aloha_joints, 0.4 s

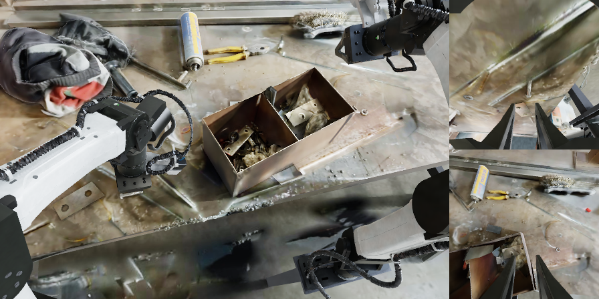R joints -15 91 95 -58 -11 -13, 398 -386 256, 59 4 -80, 3 -100 -3, 31. L joints -39 112 85 -69 -10 48, 281 122 63, 3 21 -98, -100 -4 -4, 31. Camera 3 -6 700, 43 -14 -89, -23 -97 4
[-0.685, 1.951, 1.478, -1.212, -0.183, 0.832, 0.33, -0.270, 1.594, 1.653, -1.020, -0.200, -0.227, 0.32]

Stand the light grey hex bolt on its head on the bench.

[-0.687, 1.993, 1.459, -1.234, -0.207, 0.845, 0.33, -0.366, 1.627, 1.576, -0.934, -0.142, -0.209, 0.33]
